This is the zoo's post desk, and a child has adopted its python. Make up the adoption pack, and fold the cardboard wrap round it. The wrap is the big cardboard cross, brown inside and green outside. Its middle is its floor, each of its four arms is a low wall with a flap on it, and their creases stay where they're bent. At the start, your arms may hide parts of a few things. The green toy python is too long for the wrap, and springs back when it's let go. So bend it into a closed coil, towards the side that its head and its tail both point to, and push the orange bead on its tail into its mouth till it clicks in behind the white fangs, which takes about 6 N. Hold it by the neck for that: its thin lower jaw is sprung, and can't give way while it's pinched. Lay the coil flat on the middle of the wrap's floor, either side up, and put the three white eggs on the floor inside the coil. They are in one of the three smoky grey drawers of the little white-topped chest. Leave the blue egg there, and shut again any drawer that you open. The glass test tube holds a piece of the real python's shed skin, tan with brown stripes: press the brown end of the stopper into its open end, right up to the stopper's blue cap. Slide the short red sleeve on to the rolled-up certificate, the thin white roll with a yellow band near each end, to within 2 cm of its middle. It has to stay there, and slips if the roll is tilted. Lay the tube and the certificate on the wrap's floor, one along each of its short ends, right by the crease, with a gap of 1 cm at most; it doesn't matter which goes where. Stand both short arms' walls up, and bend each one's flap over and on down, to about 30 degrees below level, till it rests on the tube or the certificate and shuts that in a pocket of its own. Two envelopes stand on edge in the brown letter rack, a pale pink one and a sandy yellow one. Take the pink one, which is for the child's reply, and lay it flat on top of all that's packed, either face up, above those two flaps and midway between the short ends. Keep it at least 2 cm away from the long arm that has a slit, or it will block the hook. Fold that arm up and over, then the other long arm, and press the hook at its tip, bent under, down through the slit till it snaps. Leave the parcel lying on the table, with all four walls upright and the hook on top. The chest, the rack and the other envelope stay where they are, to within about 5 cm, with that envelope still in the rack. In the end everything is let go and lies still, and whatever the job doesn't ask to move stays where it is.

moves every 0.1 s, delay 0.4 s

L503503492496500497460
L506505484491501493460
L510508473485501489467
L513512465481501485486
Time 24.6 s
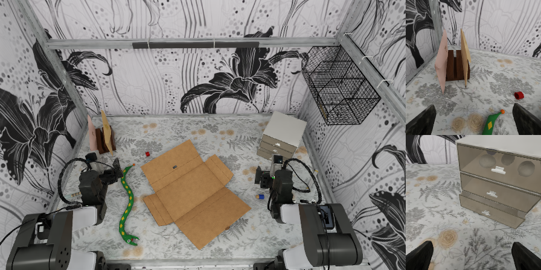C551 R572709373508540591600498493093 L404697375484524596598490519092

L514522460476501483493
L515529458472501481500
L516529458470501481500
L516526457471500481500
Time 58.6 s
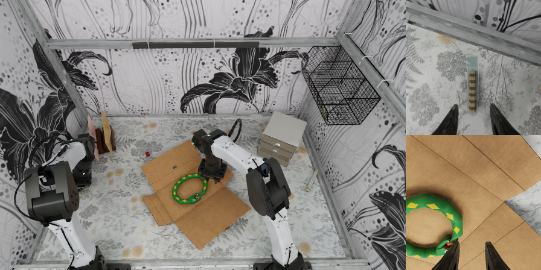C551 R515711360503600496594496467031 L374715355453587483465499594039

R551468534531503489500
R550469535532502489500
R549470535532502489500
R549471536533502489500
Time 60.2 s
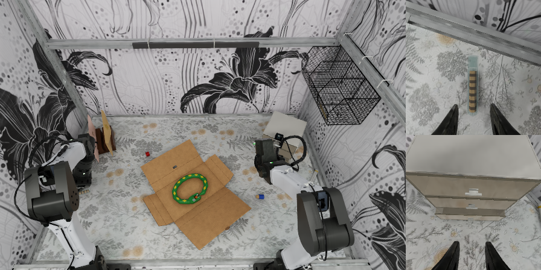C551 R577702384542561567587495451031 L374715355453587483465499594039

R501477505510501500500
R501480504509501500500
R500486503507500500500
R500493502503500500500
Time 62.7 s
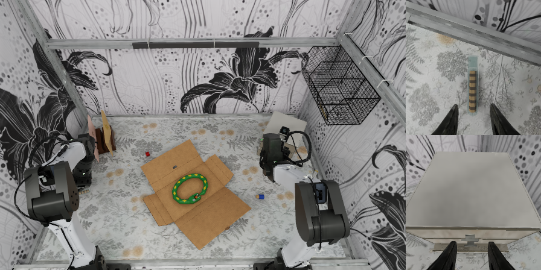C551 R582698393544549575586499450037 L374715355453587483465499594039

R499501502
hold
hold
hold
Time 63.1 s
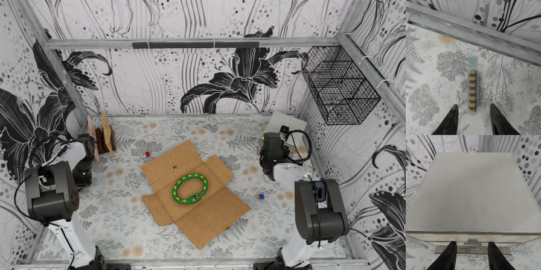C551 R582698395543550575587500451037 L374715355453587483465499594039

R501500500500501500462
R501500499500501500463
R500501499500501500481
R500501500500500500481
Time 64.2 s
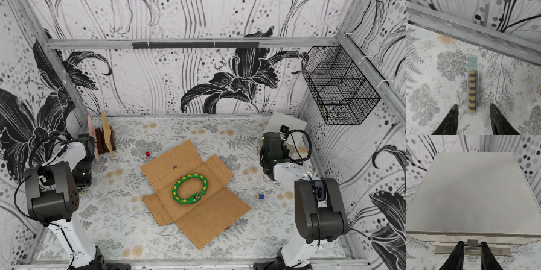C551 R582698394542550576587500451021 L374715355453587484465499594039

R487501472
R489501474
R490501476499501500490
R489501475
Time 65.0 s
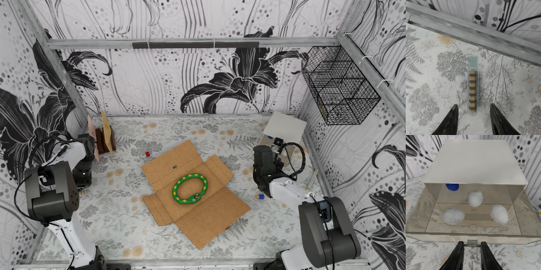C551 R572699379543550576587500451021 L374715355453587484465499594039

R495501483
R496501483
R496501483
R497501485
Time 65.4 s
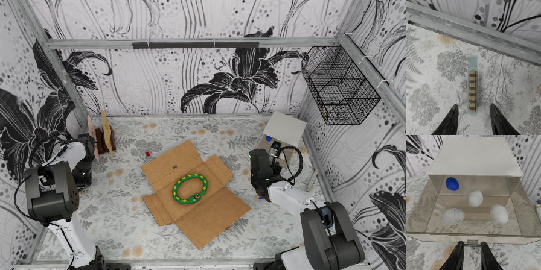C551 R570699375543550575587500450021 L374715355453587484465499594039

R498501488
R500501490
R500501491
R500501491
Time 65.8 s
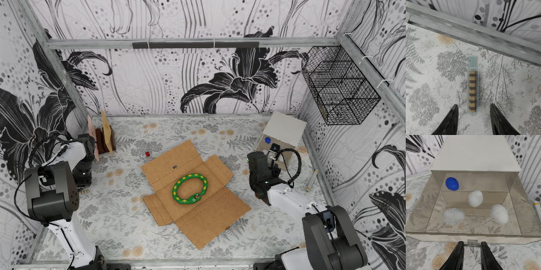C551 R569699373543550575587500450021 L374715355453587484465499594039

R500500491
R501500493
R501501496
R502501498
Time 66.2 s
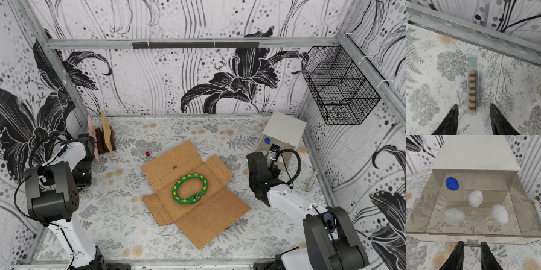C551 R568699372543550575587500451021 L374715355453587484465499594039

R502501498
R502501498
R502500499
R502500499
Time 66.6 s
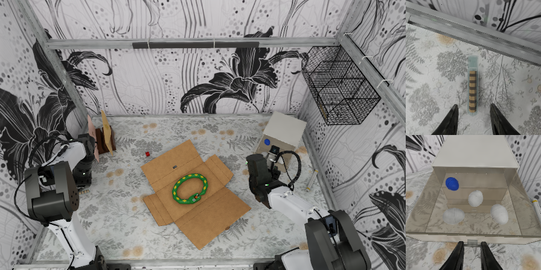C551 R568698371542550576587500451021 L374715355453587484465499594039

R502500500
R502500500
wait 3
R501500500499501500518
R501500500499501500518
R501500500500501500515
R498498503
R497497504
R497497504
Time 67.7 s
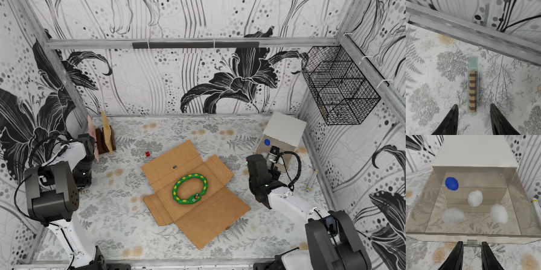C551 R569699370544551574586499450037 L374715355453587484465499594039

R494493497
R489489490
R493475493498501506500
R498463499494503511500
R505455507489505516500
R508459507485505519500
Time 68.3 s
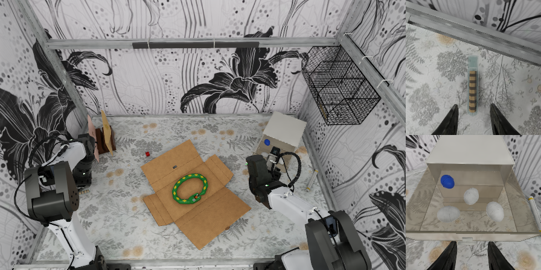C551 R568698369544551574586499450037 L374715355453587484465499594039

R508474503479505519500
R505490500475504520500
R503505499473504520500
R503511497473505521500
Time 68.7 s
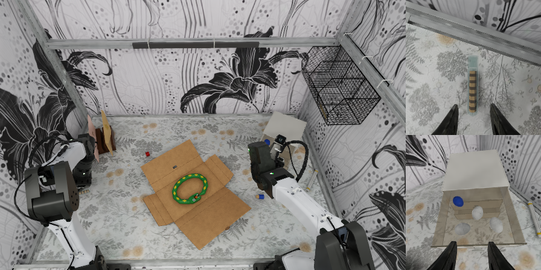C551 R569678374541555573582513445037 L374715355453587484465499594039

R502519498474506521500
R501525498475507521500
R500536499475507521500
R500542500475508520500
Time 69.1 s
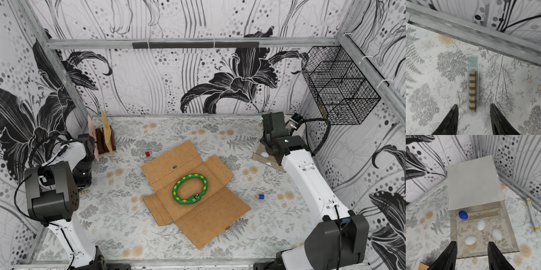C551 R573668380534572561574519436037 L374715355453587484465499594039

R500546501476509520500
R500546502477510519500
R498539499480508517500
R497532497483507515500
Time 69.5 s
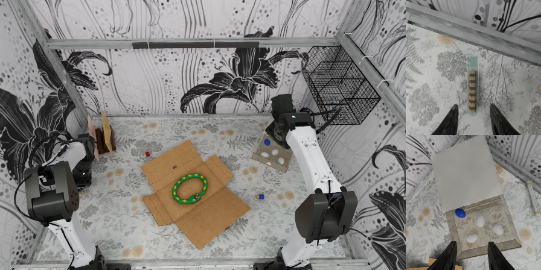C551 R577673384525587543564518425037 L374715355453587484465499594039

R494521493488504511500
R492513491492502507500
R492509491494500505500
R494508493495499504500
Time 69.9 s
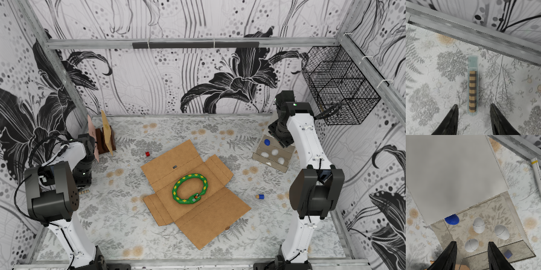C551 R579684388516596525553513416037 L374715355453587484465499594039

R495508493495499504500
R495508493495499503500
R495508494495499503500
R497507496496499502500
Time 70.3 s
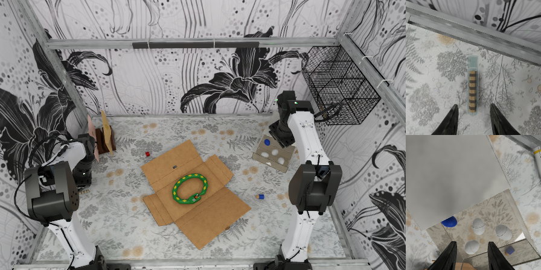C551 R579686388513597523551513415037 L374715355453587484465499594039

R499506498
R499503500
hold
hold
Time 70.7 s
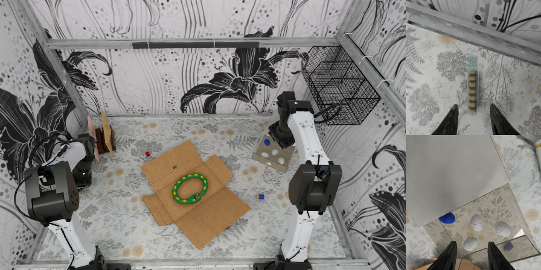C551 R578687386510598520551512415037 L374715355453587484465499594039

R501498501
hold
hold
hold
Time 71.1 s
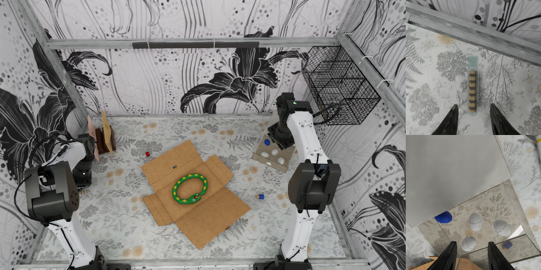C551 R578688386509598518551511415037 L374715355453587484465499594039

hold
R500512500
R500521500
R500525498
R500519500
R500512504504500499500
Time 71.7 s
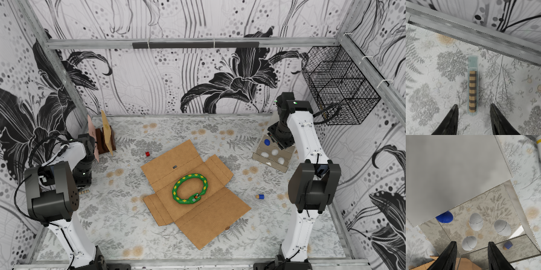C551 R578688386509598518551511415037 L374715355453587484465499594039

R501508504505500499500
R501505503505501499500
R501501502505501499500
R501499502505501499500
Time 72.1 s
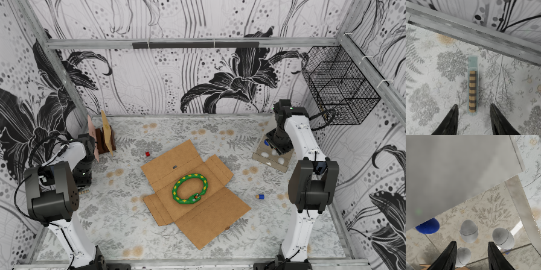C551 R578697385509599514551507414037 L374715355453587484465499594039

R501499501504501499500
R501499500504501499500
R501500499504501499500
R501499499503501499500
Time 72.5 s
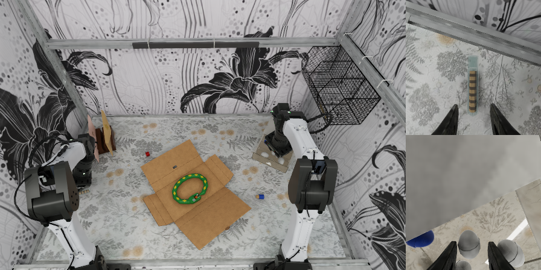C551 R578702385509599515551508414037 L374715355453587484465499594039

R501499498
R501499498
R501499498
R501499498
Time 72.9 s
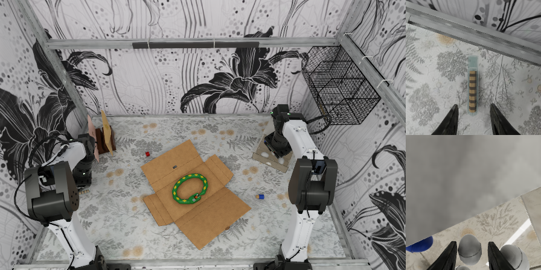C551 R578702386509598516551510414037 L374715355453587484465499594039

R501499498
R501499498
R501499498
R501499498
hold
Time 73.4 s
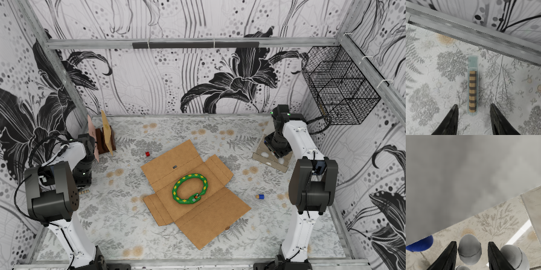C551 R578702386509598517551510415037 L374715355453587484465499594039

hold
hold
R501499499500500499482
R501499500500500500482
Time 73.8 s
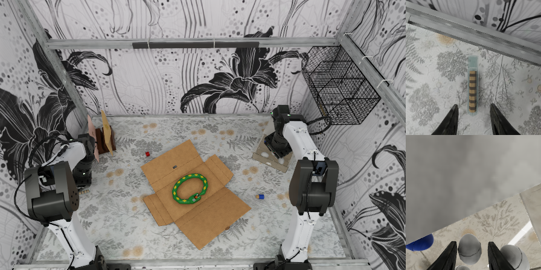C551 R578702386509598518551511414037 L374715355453587484465499594039

R499499501500499500490
R499498501501499501495
R499498502
R499498502
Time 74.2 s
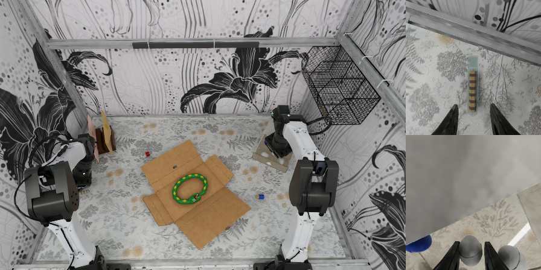C551 R578702385511598518550510414024 L374715355453587484465499594039

R499484501501499501506
R499469500
R498453501
R498444500
R481452490501492501500
R464464482501485501500
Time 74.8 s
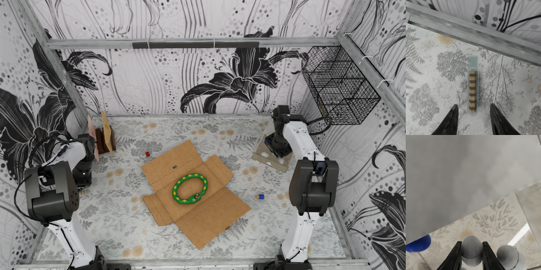C551 R578700385511598518550510414024 L374715355453587484465499594039

R446483475499478500500
R437487475501474500500
R437498478501473500500
R439508482501473500500
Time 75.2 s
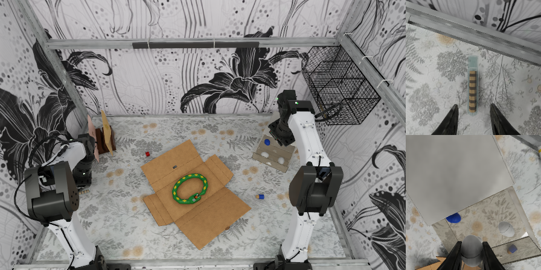C551 R575683386510596525554516417024 L374715355453587484465499594039

R439518486500473500500
R438522488500473500500
R437524489500473500500
R437524489500473500500
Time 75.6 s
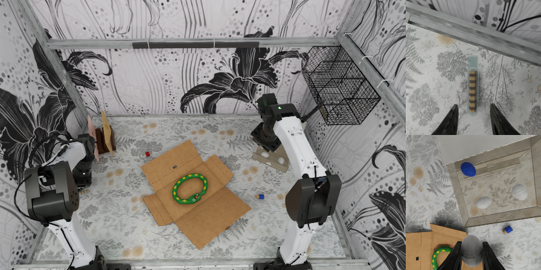C551 R555681377504597526575514435024 L374715355453587484465499594039

R437525488500473501500
R436529488500473501500
R436534488499473501500
R435539488498473500500
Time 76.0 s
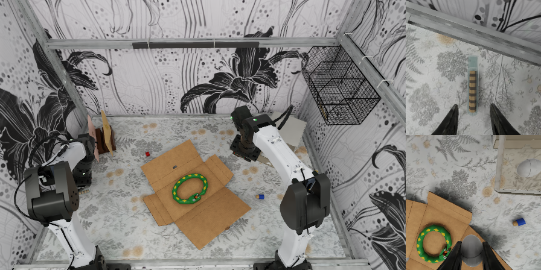C551 R535689371499597523591510459024 L374715355453587484465499594039

R435541488497472500500
R435541487497472500500
R435541487498472501500
R435539487499473502500
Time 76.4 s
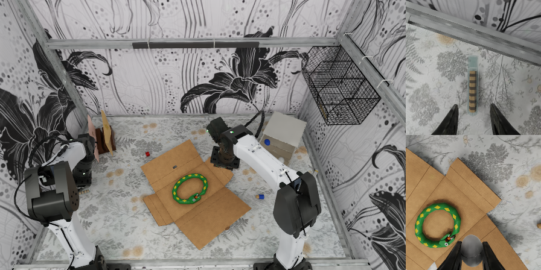C551 R515696365493597522599510486024 L374715355453587484465499594039

R449540494500479503500
R463542499501486504500
R479538504501493504500
R488537504500496502500
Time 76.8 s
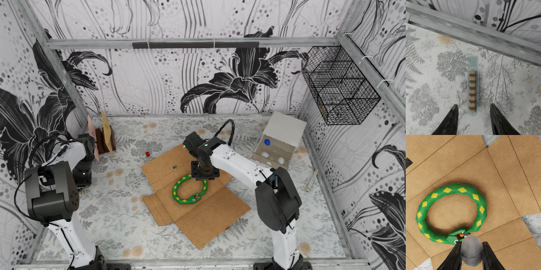C551 R497709358490598515599507515024 L374715355453587484465499594039

R492533504499498502500
R493530504
R495524503
R495518502
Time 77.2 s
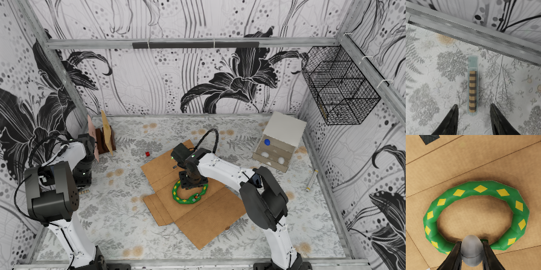C551 R489719357487598515596509525024 L374715355453587484465499594039

R496514501
R497513500
R498513499
R499512499
